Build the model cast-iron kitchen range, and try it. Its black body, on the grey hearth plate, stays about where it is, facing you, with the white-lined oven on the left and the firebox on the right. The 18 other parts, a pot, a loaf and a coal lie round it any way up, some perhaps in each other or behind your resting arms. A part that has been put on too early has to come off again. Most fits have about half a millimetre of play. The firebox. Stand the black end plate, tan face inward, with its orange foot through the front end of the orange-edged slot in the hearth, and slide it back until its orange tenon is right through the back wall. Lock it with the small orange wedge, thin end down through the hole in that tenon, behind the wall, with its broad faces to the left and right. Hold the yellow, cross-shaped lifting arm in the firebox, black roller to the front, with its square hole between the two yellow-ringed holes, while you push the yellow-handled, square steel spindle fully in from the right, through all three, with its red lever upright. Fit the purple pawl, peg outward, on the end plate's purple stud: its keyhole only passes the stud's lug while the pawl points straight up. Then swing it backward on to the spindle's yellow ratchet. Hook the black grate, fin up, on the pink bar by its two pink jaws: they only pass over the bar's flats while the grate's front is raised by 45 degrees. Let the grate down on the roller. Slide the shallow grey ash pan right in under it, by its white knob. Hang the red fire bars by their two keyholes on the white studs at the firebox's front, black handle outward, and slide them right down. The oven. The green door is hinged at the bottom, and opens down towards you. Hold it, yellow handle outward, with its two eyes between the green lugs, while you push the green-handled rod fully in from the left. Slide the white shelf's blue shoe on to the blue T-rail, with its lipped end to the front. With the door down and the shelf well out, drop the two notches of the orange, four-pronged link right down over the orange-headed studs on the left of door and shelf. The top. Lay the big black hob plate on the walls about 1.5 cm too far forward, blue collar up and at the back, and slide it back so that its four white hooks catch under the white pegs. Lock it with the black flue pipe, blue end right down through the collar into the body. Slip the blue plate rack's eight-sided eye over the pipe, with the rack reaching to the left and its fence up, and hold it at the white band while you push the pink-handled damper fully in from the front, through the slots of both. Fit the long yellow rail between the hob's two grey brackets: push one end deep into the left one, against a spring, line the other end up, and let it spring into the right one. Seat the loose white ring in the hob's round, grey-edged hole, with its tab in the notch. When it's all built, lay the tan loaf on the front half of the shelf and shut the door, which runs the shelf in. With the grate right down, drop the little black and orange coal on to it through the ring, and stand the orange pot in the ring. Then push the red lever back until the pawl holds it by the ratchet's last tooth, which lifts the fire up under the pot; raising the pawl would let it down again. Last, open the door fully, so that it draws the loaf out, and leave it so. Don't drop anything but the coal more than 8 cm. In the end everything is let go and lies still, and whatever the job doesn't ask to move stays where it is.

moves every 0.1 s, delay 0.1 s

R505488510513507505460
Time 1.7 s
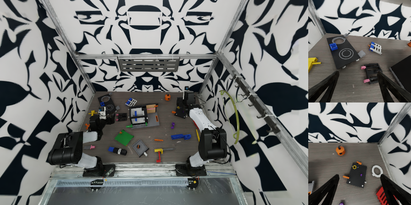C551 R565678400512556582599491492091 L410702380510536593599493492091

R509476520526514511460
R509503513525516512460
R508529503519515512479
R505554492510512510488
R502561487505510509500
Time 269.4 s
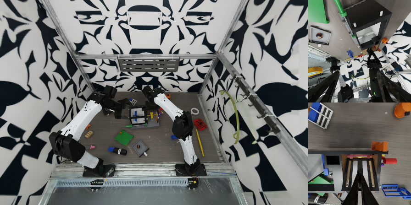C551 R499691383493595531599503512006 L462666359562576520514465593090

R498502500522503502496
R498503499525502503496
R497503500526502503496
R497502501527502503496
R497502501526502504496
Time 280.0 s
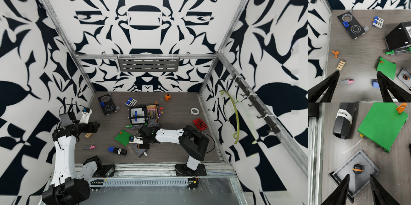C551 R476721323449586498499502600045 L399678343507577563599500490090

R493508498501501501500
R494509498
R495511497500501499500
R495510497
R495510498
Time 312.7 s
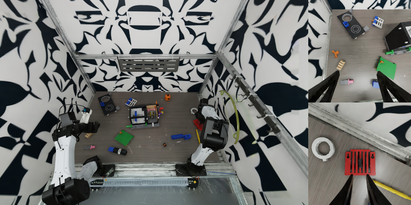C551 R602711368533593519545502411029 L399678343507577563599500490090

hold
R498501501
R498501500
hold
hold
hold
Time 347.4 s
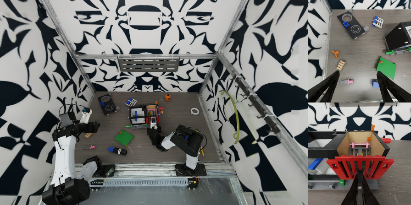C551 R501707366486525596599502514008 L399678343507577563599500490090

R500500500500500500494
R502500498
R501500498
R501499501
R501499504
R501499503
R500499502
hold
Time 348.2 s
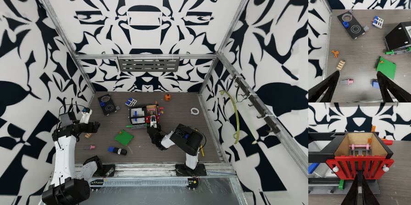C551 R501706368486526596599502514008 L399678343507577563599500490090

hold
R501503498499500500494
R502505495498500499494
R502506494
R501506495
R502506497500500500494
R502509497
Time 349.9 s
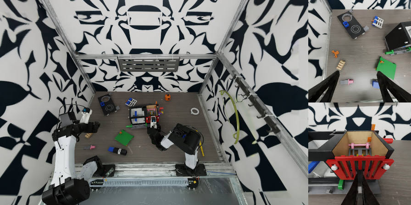C551 R501708368486524596599503514008 L399678343507577563599500490090

R503514496497499497494
R504517495495499496494
R505519495494499494494
R500500500500500500494
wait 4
R500498500500500501514
R500499500500500501514
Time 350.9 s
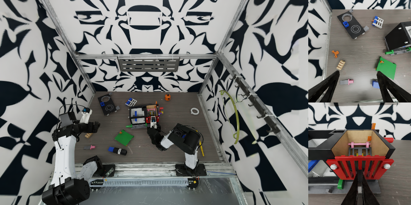C551 R501708368486525596599502514008 L399678343507577563599500490090

R500499500500500501512
hold
hold
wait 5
R509501487499504498500 L507499503497501500460
R517503475498507496500 L514497505494502501460
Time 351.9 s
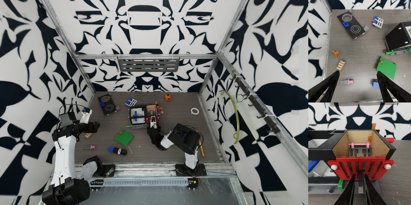C551 R501708368486525596599503514020 L399678343507577563599500489081

R517507461494504494500 L534505513493510503464
R513510452491498492500 L547513519493515504485
R522513458486496491500 L556530516492519505492
R533517466482496490500 L556542514492519505500
R548518478478499490500 L549552504492517505500
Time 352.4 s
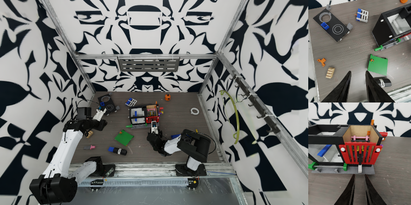C551 R504707354484532593599501517020 L419683347519583552594501465036

R557519485474501490500 L543555498492515505500
R566521488471503490500 L528550491492510505500
R570524486468503490500 L518545488491507504500
R572521482467503491500 L506528492495502503500
R571516479466503493500 L501514498
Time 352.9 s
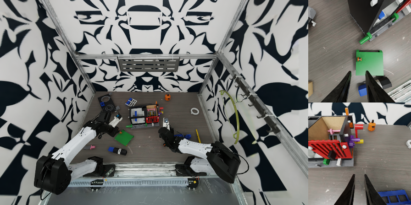C551 R527705353491554584600503509020 L434704343524591534584498446036

R564504476468501495500 L499504501
R557495473470498497500 L499502502
R549487468473493499500 L499503500
R543483464475489501500 L499503499
R534473465481483502500 L499503499
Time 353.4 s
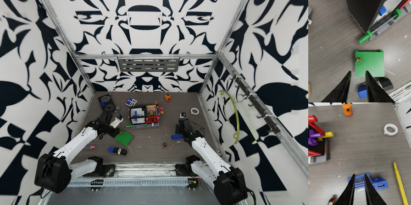C551 R556699350501576566600504495020 L435705343523591534584499445036

R527465467486479502500 L498503498
R523457478496478500500 L499503499
R522451489504479498500 L499502499
R516469492504485498500
R510487493502491498500
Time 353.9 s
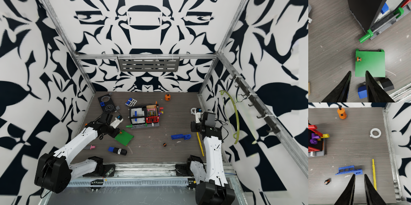C551 R575680345497577563600503501020 L434706343522592534584499446036

R499503493498493500500
R495506494497494501500
R494506495497495501500
R494505496497496501500
R494505496498497502500
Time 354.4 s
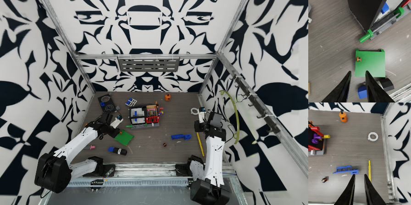C551 R577678345496576564600501506020 L434706343522592533584499446036

R495505496498497502500
R496504497498498501500
R497504498
R498503498
R500503499
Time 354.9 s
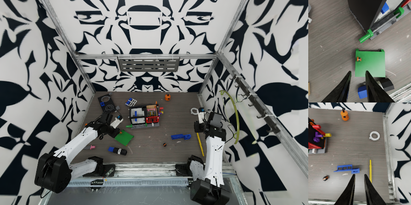C551 R576678344494577563600502508020 L434706343522592533584499446036

R500502500
R500502500
hold
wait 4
L503507507502499499500
L506514514503498499500
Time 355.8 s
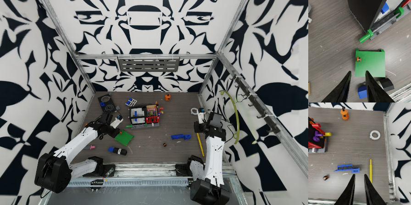C551 R576679344493578563600502508020 L434706343522592534584499446036

L505513514503498499500
L506513513503498499500
L505511512503499499500
L505513509
L504510507
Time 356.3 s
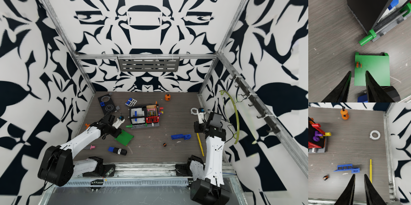C551 R576679344493578563600502508020 L436713346522592533585499447036

L504507507
L503505507502499499500
L503507506
L502508504500499500500
L503508504
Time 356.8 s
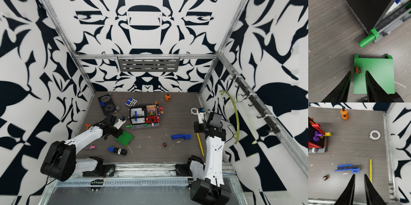C551 R576679344493578563600502508020 L437717347523592533584498446036

L503507504
L503505504
L502502503
L501500503
L501500502
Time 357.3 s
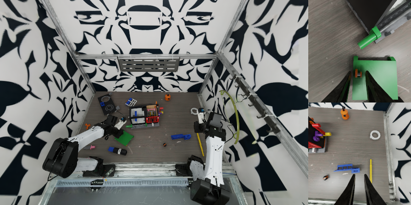C551 R576679344493578563600502508020 L437720348523592533584498446036

hold
hold
L500500501500499500464
L499500501500499501464
L499500501500499501485
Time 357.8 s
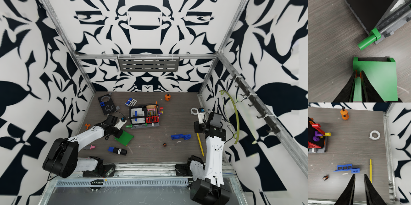C551 R576679344494578563600502508020 L438720348523591533585498447015

L499500500500500500487
L500500500499500500487
L500500500499500500487
hold
hold
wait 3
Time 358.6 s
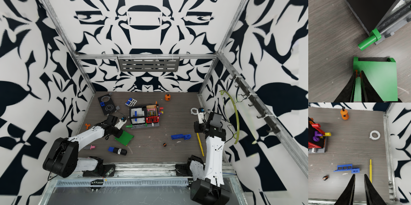C551 R576679344494578563600502508020 L438720348523591533585498447014

hold
hold
R498491508501512507532 L498491492496500501490
R496481517503525513532 L496483485493499501490
R479472530507527518517 L496476484492496499490
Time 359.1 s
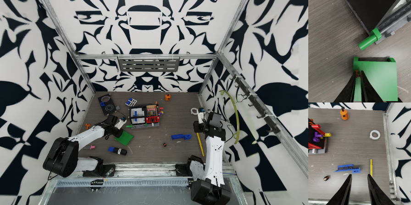C551 R575679344494578562600505504043 L437719347522593531585498447014

R466464540512526520500 L497470488494494497490
R451466542514523524500 L499467485492486493490
R443469540515523527500 L500468480489479490490
R436472533515522530500 L505464480488472489490
R430473527515521533500 L510459482488468489490
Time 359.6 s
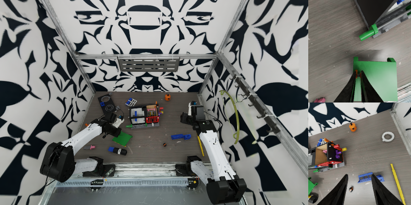C551 R553674356486571569595529489051 L436711342520595522591490460014

R428477517514520536500 L517456492491469491490
R428483510511519539500 L522456498493472493490
R429488500508518541500 L521462503494475496490
R429488494506517543500 L517469507494477499490
R431487485504516546500 L512476510496479500490
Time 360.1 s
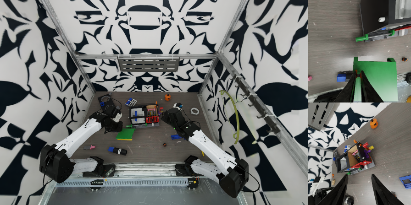C551 R518672356468556577574565484051 L443695342521596520598480491014

R433486480501515548500 L510478512498480501490
R437488472498512548500 L508480513500483501490
R439489466495509548500 L507481515501485501490
R444497461494504540500 L506486515502489500490
R448503460493499533500 L506489514502492500490
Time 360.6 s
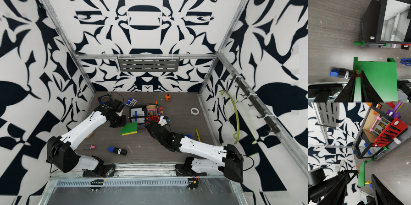C551 R488674340447539575534591477051 L447688347516597521598482512014

R462513474494500518500 L505493509502496500490
R474521488495501507500 L503493505502498500490
R488513501498503503500 L502493503503499499490
R496503504500503503500 L501493502503499499490
R500495504501503503500 L502493503503499499490
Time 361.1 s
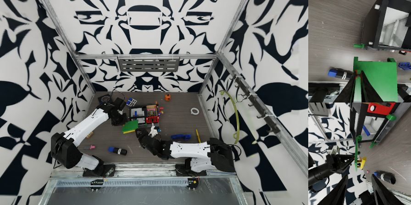C551 R474683329439537570522593470051 L448688350514597521597483517014

R501494504502503503500 L502493503503500499490
R502495504501503501500 L502493502503500499490
R502496504501503501500 L501494502
R502497503 L501495501
R501497502 L500496501
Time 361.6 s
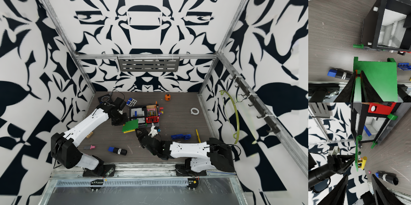C551 R474682330439536571520593470051 L449687350514597522597482517014

R500498501 L500496501
R499498501 L500497500
R499498500 L500498501
R499498500
R499498500
